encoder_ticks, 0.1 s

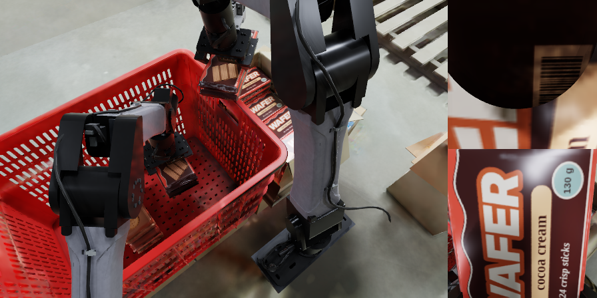R joints -10 110 94 -64 14 42, 387 -307 434, 9 -26 -96, -81 -58 8, 77. L joints -39 148 103 -40 -4 -33, 378 -91 204, 11 1 -99, -11 -99 -2, 76. Camera -6 2 911, 40 -30 -87, -60 -80 0
1935,3305,3114,1315,2212,2530,77,1602,3728,3215,1596,2001,1671,76

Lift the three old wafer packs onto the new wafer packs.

1995,3236,3061,1354,2166,2431,72,1649,3593,3120,1586,2006,1725,72
